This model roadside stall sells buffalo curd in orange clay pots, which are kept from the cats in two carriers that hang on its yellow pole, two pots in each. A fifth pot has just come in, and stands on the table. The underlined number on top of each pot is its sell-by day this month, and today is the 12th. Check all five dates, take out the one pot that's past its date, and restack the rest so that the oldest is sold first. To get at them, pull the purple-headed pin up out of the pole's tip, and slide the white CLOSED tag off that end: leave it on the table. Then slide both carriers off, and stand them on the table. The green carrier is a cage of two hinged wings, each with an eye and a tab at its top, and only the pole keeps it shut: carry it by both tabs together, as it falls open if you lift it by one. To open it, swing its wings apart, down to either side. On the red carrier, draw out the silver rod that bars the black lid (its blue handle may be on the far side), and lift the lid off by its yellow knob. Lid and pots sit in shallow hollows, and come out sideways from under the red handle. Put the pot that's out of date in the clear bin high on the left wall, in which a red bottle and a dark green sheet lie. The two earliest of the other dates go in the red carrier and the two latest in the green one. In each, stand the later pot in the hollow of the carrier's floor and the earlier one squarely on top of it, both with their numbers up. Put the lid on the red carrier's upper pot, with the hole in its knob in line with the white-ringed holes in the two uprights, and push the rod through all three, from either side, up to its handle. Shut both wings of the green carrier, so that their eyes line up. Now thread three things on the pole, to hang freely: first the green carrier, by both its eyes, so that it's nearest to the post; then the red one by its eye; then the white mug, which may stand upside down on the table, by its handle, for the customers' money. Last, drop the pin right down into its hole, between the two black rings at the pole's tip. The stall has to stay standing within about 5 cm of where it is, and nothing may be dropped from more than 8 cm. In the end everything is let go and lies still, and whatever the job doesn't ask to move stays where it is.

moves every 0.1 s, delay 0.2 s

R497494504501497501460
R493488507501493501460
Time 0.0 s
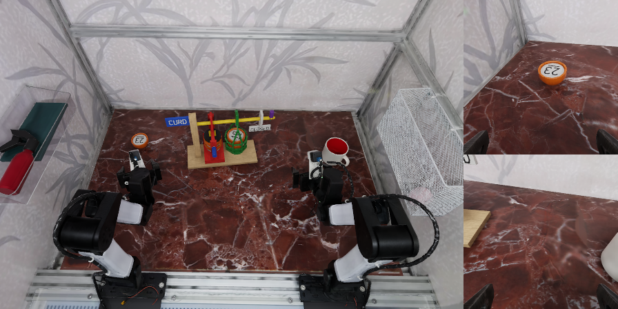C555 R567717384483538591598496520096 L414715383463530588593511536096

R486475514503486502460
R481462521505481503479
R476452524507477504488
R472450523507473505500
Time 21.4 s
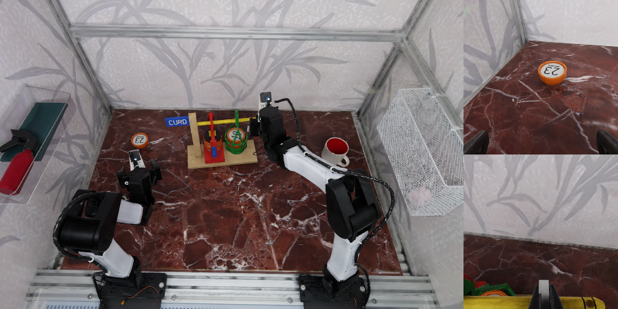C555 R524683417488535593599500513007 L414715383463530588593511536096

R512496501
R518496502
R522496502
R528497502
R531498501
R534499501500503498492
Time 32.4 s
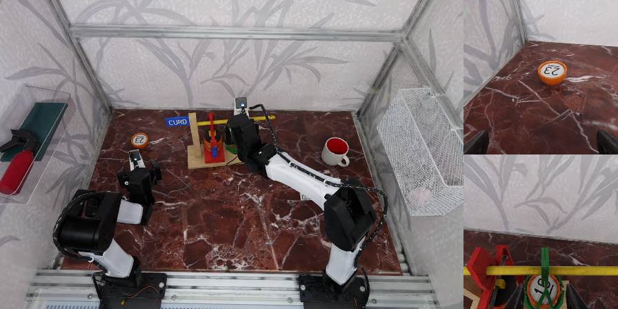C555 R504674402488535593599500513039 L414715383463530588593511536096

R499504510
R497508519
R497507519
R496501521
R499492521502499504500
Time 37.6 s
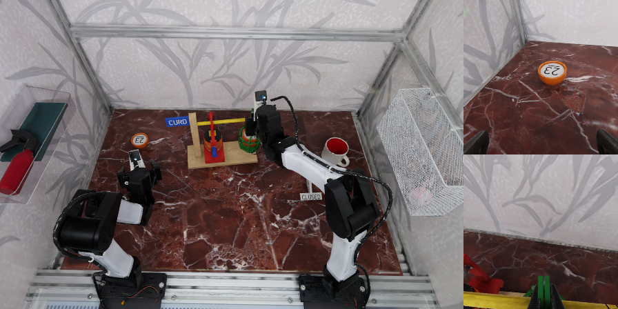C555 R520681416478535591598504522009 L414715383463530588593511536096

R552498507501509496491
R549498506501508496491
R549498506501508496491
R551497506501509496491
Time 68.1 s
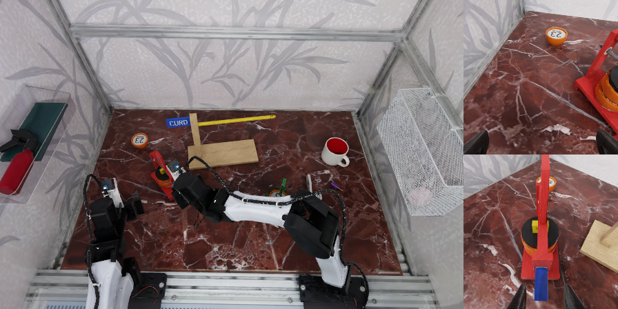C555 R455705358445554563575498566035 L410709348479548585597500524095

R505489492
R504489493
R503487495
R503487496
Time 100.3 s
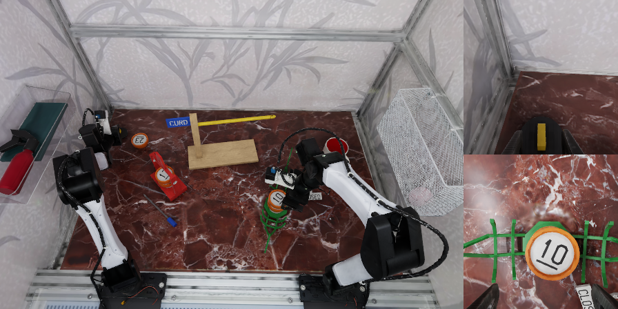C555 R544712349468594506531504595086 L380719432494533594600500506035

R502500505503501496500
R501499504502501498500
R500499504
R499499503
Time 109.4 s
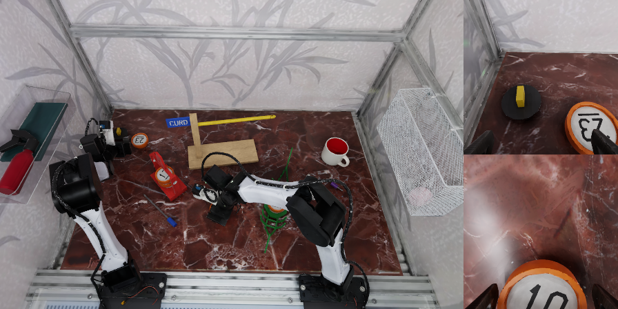C555 R487735347472596510535500593087 L389720415502539592600500498087

R502494499 L517489470499507503500
R503488499 L519492465498507503500
R504482499 L523494457496508503500
R502481500 L517493467497506503500
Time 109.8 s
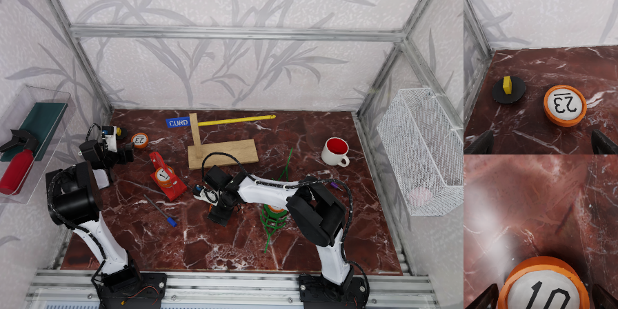C555 R488735346474596509535501593087 L395717406507540591600501492087

R504470501502500503500 L517493468497506503500
R506459501503501504500 L519497464496507502500
R508450501503501505500 L524500455495508502500
R506456501503501505500 L519499464496507501500
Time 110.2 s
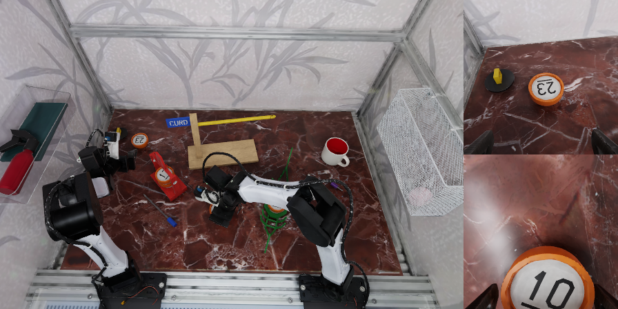C555 R490733344476597507536502593087 L401715397511542590599503486087

R514460501503505505500 L519499465496507501500
R524464499503509504500 L521501463495507501500
R533463498503513504500 L525503455494508501500
R528470499502511503500 L520502464495506501500
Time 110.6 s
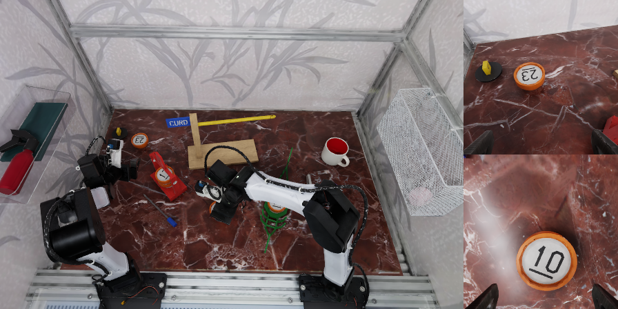C555 R492722344473596510538501593087 L406713387516544588598504480087

R528471499502512504500 L521503464495507501500
R531474499502513503500 L522506460494507501500
R538472497502515503500 L527507453493508501500
R530474498502513503500 L522506462494507500500
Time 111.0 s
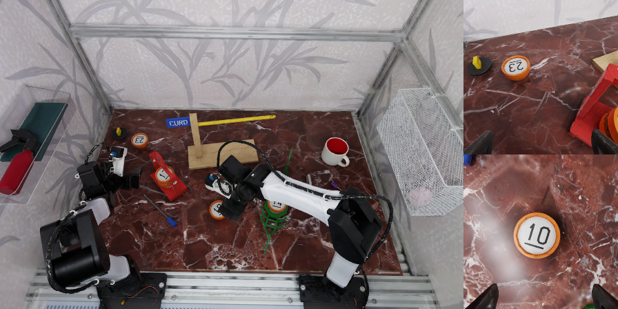C555 R500714343471595515547500588087 L412711377520546586597506475087

R528474499503513504500 L522508463493507500500
R530476498502513503500 L525511459491508499500
R536475496502515503500 L529511452491508500500
R530478498502512503500 L524510461492507499500
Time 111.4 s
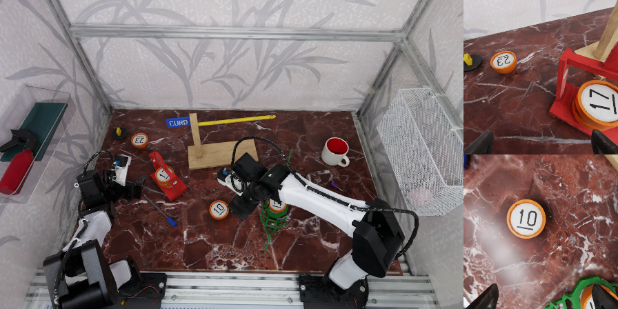C555 R508706342470593521558500582087 L417709367523548584595508469087

R526479497502511502500 L528514463491508499500
R524483497501510502500 L533518462489509498500
R526483497501511502500 L540519457488510499500
R522485498502509502500 L529515465491508499500
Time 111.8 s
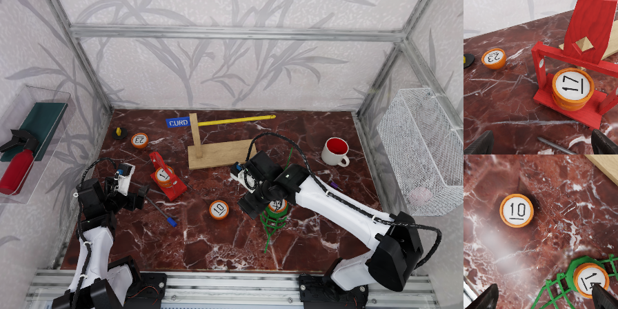C555 R515700341470592525566501575087 L424707357528551582593508464087

R516490499502506501500 L530519474490506500500
R510497499501504500500 L534525481488506500500
R507500500 L544525482488507501500
R506499500 L527519487491502501500
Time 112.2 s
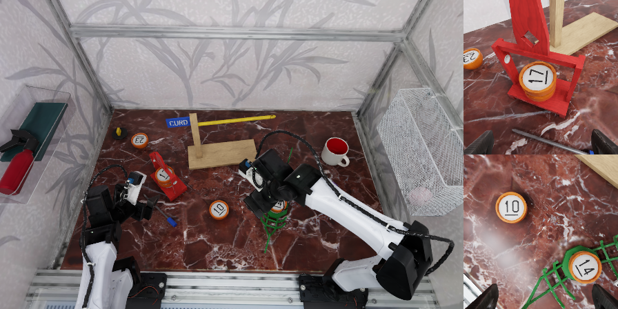C555 R519696341471592527570501571087 L436707350537553576587508452087

R506499501 L522517491492499501500
R505499501 L523518494492498501500
R503497501 L535519494492502502500
R501497501 L523515497495499502500
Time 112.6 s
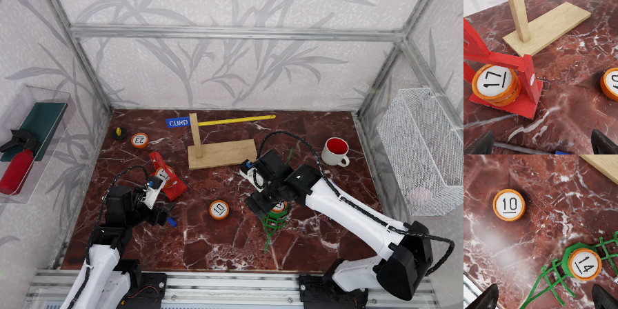C555 R520697341472592528572501570087 L448710347543558569582506444087

R499498500 L521511501497498502500
L524507503498498501500
L535507502498502501500
L525504504
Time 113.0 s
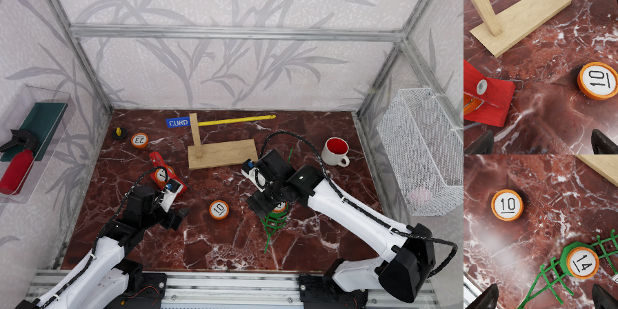C555 R521696341472592529572500569087 L459715344546564561578503438087

L526497508501499499500
L528494508502500498500
L533493507502502498500
L529495506502502499500
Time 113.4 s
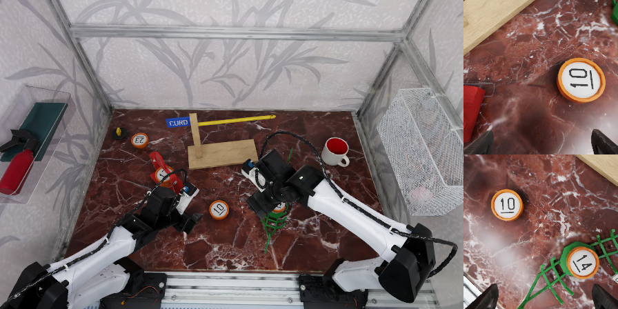C555 R521696341472592529572500569087 L470719343547569554575502433087

L517494505
L514494505502499499500
L512495504
L512497504501500499500
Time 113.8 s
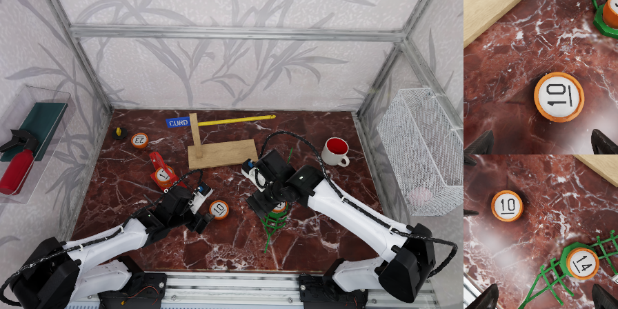C555 R521696341472591529572500569087 L478720343549570551572501430087

L511497503
L509497503501500499500
L510496502
L509496502501500499500
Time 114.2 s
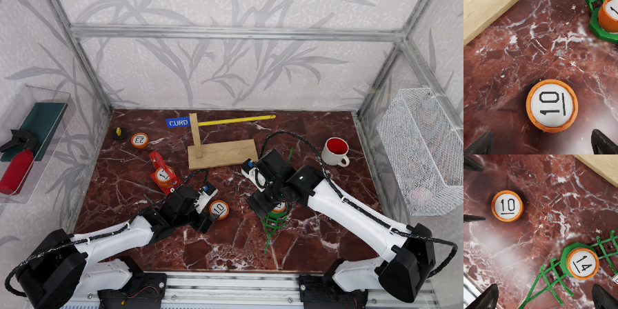C555 R521696341472591529572500569087 L482721343550571550570500429087

L509497502
L506497502501500500500
L503496502
L501496503
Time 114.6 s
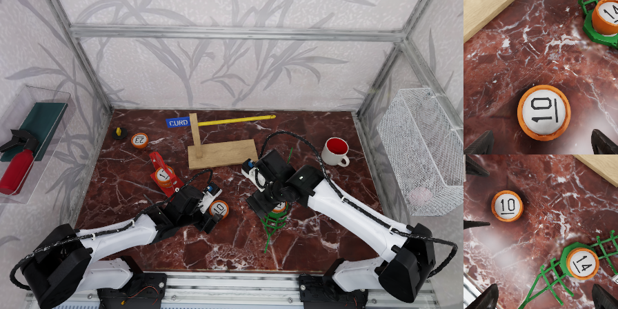C555 R521696341472591529572500569087 L485721343551571549569500428087

L500496502
L499497501
L499498501
L499498501
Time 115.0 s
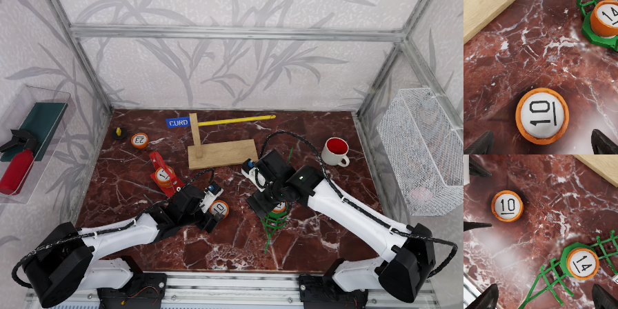C555 R521696341472591529572500569087 L485721343551571549569500428087

L499498501
L499498500
L500498500
hold
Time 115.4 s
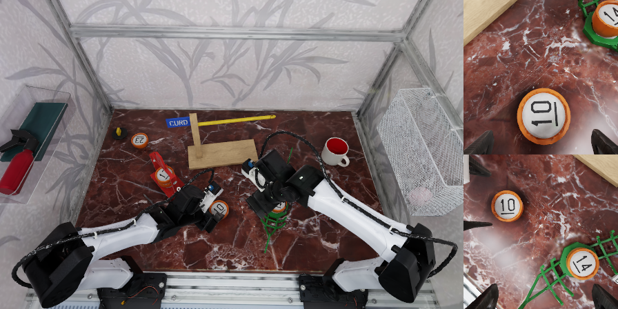C555 R521696341472591529572500569087 L485721344551570550570500428087

hold
hold
hold
hold
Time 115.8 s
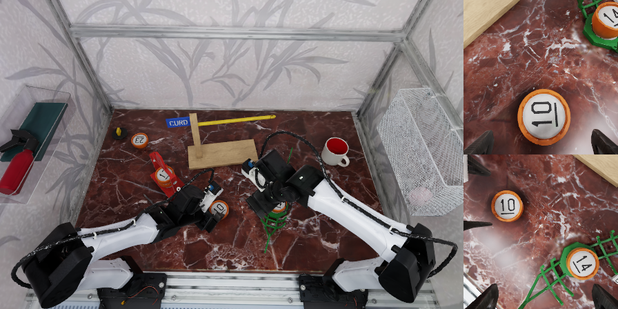C555 R521696341472591529572500569087 L485720344551570550570501428087

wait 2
L504508502
L508515504
L511522508
L512523510
L510517511
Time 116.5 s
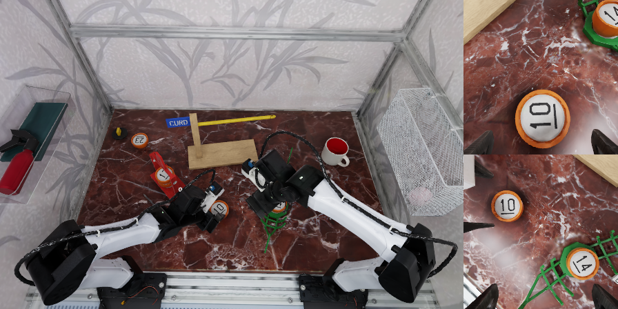C555 R521696341472591529572500569087 L487724344550572549569500428087

L509513509502499497500
L507510507502499497500
L504511505
L502510502
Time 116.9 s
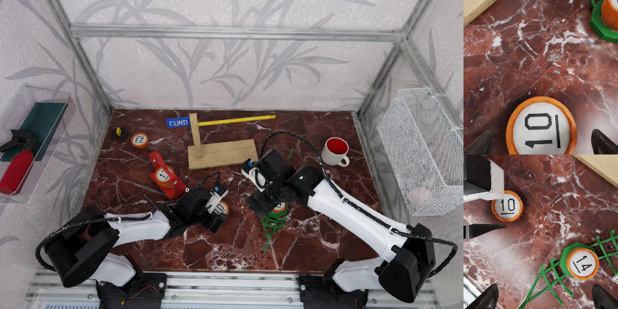C555 R521696341472591529572500569087 L489728347550571549570500429087

L500511501
L499514499
L498517498
L497519497
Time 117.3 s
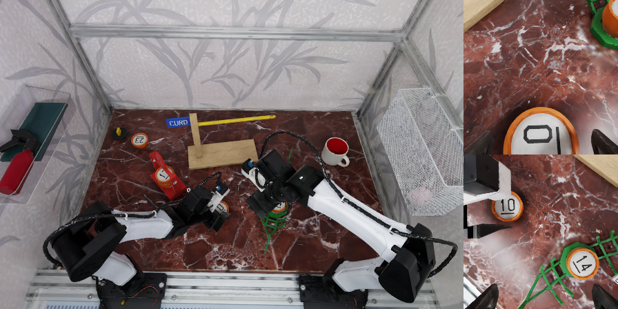C555 R521696341472591529572500569087 L491729348552569550570500429087

L496516497
L496512497
L496509497
L496510497
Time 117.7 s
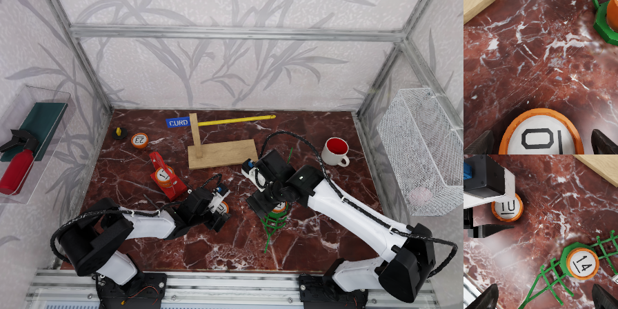C555 R521696341472591529572500569087 L491731348551570550570500429087

L496510497
L495511496
L496510497
L497506498
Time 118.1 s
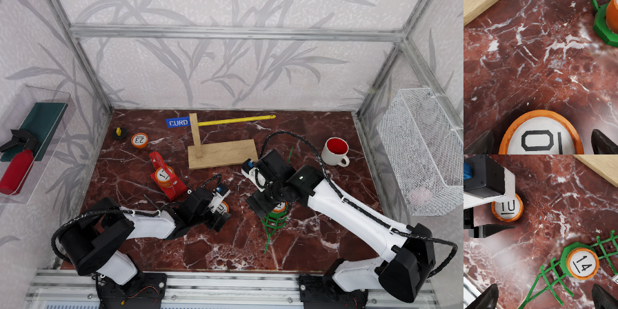C555 R521696341472591529572500569087 L491732348551570550570500429087

hold
hold
hold
hold
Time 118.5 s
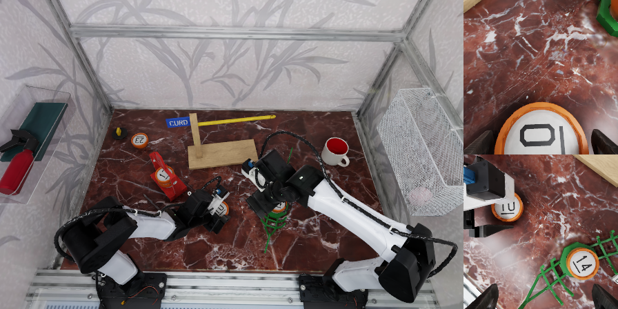C555 R521696341472591529572500569087 L490734347551570550570500429087

hold
L499500499500500501470
L500500500500500500470
L499500500500500500485
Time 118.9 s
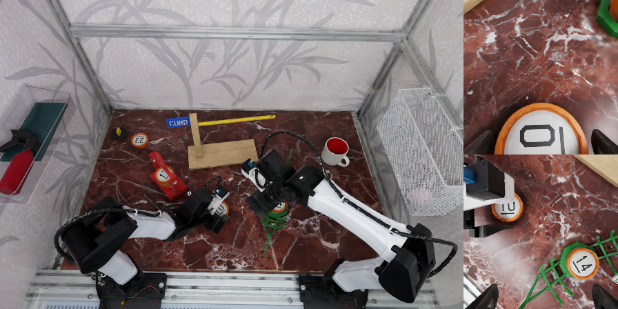C555 R521696341472591529572500569087 L490734347551570550570500429073

L499500500500500500491
L500500499500501500491
L500500499500501500491
L500489499
L499479499
L490462502501497500490
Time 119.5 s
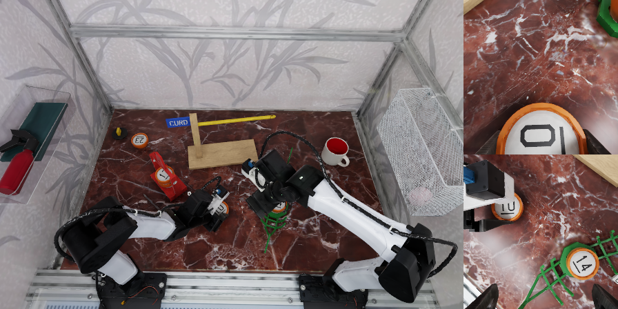C555 R521696341472591529572500569087 L490734347551570550570500429068

L483446507503494499490
L471437513505488498490
L459438515505484499490
L450445514504481501490
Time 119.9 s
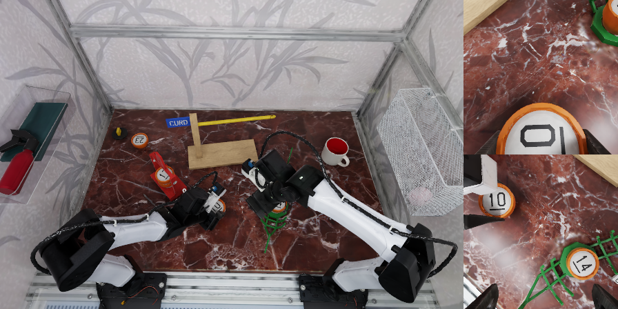C555 R521696341472591529572500569087 L486721348550568554573500431068

L447449512502480502490
L447448511502480501490
L447446511503480500490
L447444510504480500490
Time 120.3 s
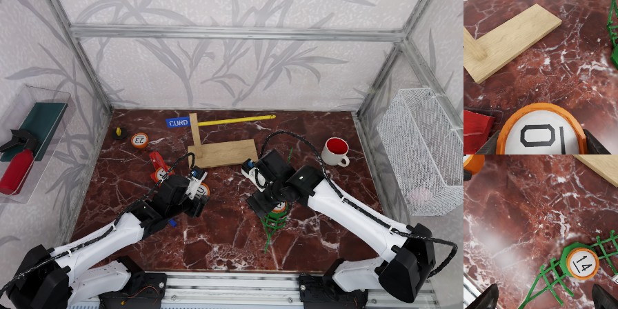C555 R521696341472591529572500569087 L470704352539564566585503447068

L447443510504480500490
L448442509504481500490
L448442509505481499490
L448442508505481499490
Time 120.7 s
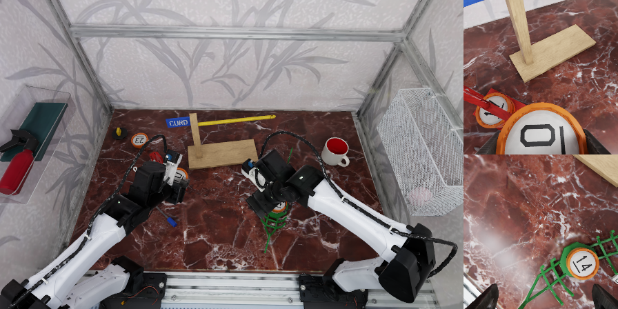C555 R521696341472591529572500569087 L454687357524561576594504466068

L449441507506481499490
L450440507506482499490
L451440507506482500490
L451442507506483500490
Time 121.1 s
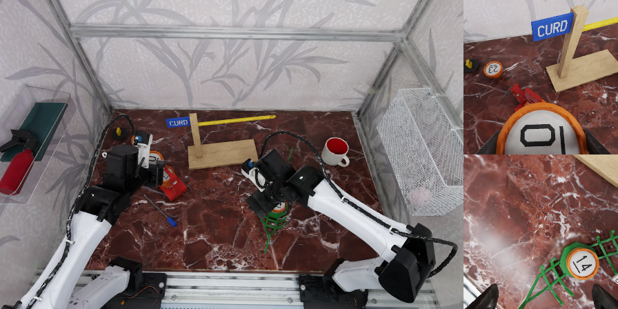C555 R521696341472591529572500569087 L437670361508556582599504488068

L452442507506483500490
L451442507506483500490
L453441507506484500490
L453441506506484500490
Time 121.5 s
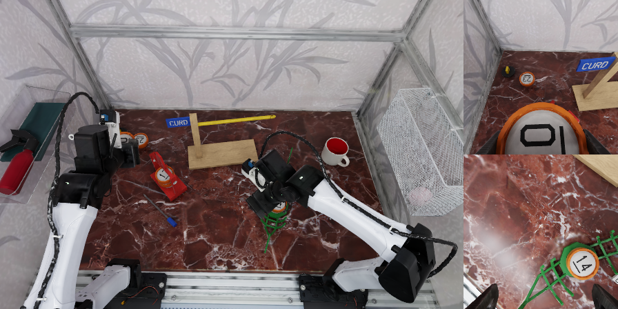C555 R521696341472591529572500569087 L421653365490552585599503510068

L453441505506484500490
L452446507506486499490
L450451508506487499490
L462468507504492499490
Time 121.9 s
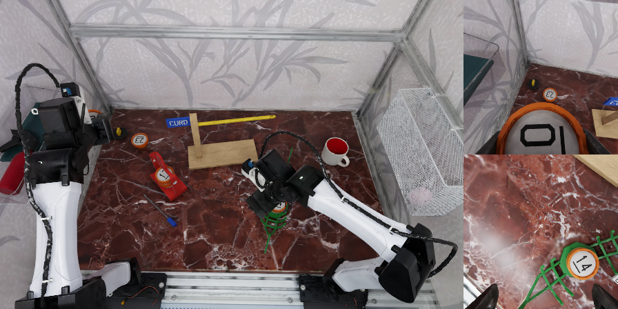C555 R521696341472591529572500569087 L404635369473547584596502529068

L477481505502497500490
L490490503
L494489502502502501490
L493486502504502501490
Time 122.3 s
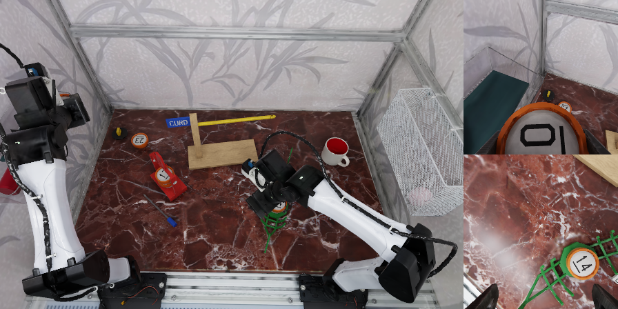C555 R521696341472591529572500569087 L393630372467548581593500538068

L493484502504502502490
L492483502504502502490
L493483503504502502490
L495485502504501502490
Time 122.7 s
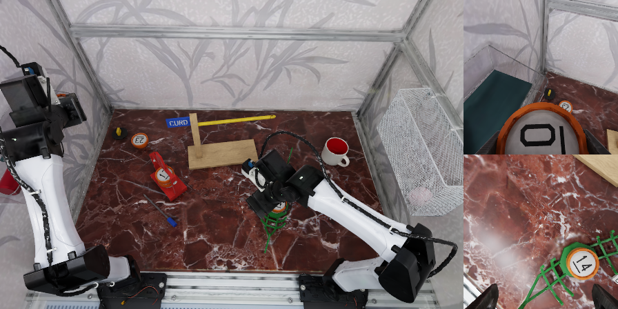C555 R521696341472591529572500569087 L391630373467548581593500538068

L498486500504501502490
L500486499504502502490
L500486499504501502490
L500486499504501502490
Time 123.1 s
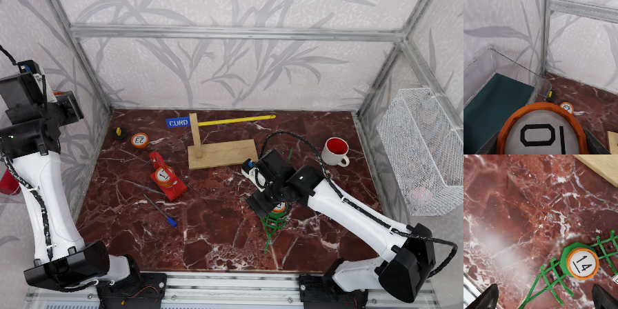C555 R521696341472591529572500569087 L390630374467548581593499537068

L500486499504501503490
L499488499504501502490
L499491499503501502490
L499492500503500501490
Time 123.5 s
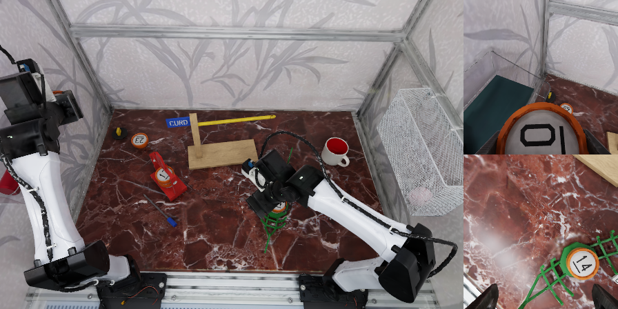C555 R521696341472591529572500569087 L390628374468547582593500537068

L501492500503501501490
L501493500
L501496500
L500498500
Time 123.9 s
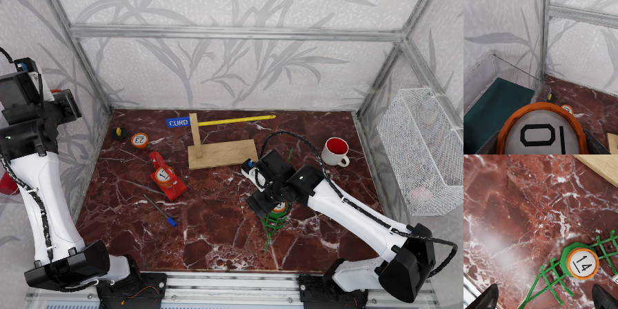C555 R521696341472591529572500569087 L390627374468546583593500536068

hold
hold
hold
hold
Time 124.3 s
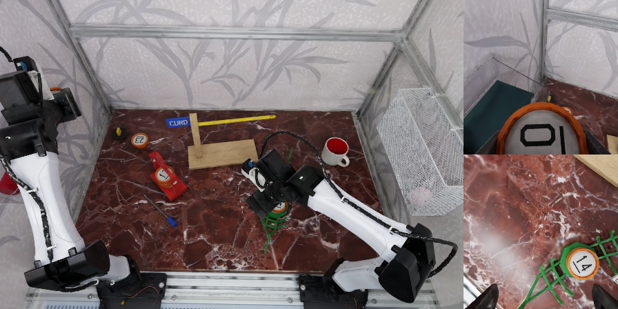C555 R521696341472591529572500569087 L390626374468545584593500536068

hold
hold
L500502500
L500502500
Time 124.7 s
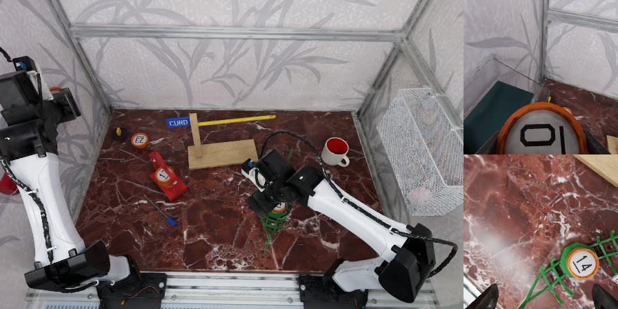C555 R521696341472591529572500569087 L390626374468544584593500536068

L489504503499499500490
L479504505499498500490
L466506509499497500490
L460508515499497500490
L461507517
L463509517499500500490
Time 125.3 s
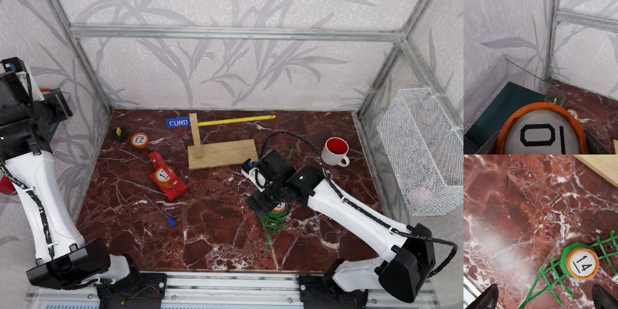C555 R521696341472591529572500569087 L380627374464545582591500541068

L467509516498500500490
L471510515
L475510514498501500490
L485507510
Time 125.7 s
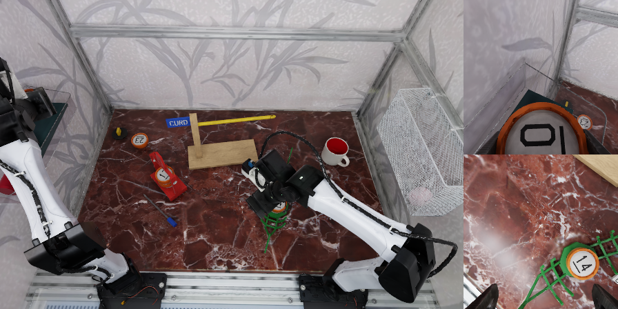C555 R521696341472591529572500569087 L368631378461547579590500544068

L491508509498501499490
L496510507497502498490
L496513507496501498490
L495515507495501498490
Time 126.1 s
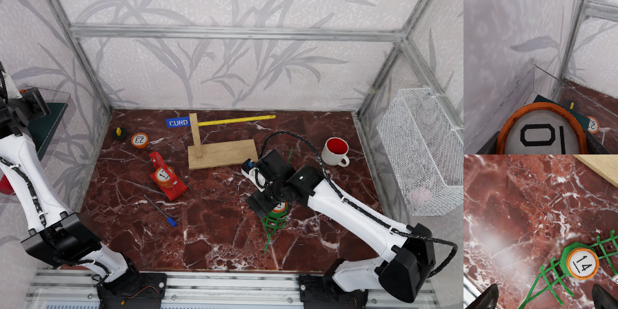C555 R521696341472591529572500569087 L364633380462548579590500544068

L495517506495501497490
L496517505495501497490
L496517504495500497490
L497517504494500497490
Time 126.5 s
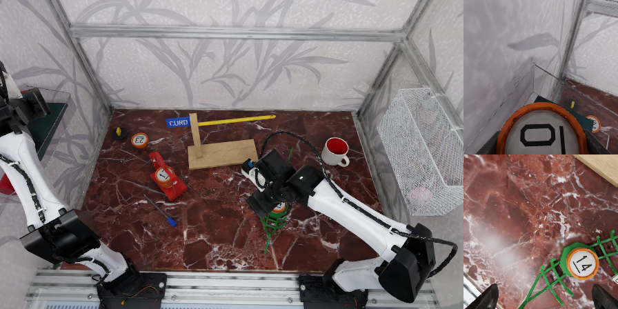C555 R521696341472591529572500569087 L363635381462550578590501543068

L497517504494500497490
L497516503495500497490
L498513502496500497490
L499510501496500498490
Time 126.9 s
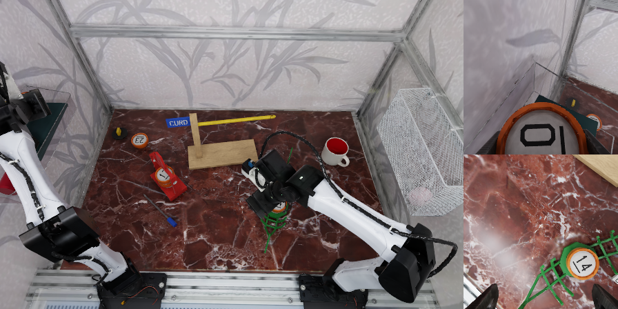C555 R521696341472591529572500569087 L362637382463552577590501543068

L499510501496500498490
L499510501496500498490
L499508501497500498490
L499506501
